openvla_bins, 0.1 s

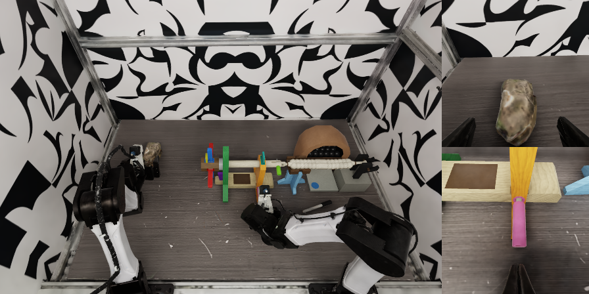R 145 228 915, 0 -14 99, 100 -2 -1, 0. L -300 46 1003, 5 -61 79, 100 4 -3, 89. Camera 882, 0 -63 -78

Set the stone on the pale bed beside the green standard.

128 128 128 128 128 128 0 128 128 128 128 128 128 254
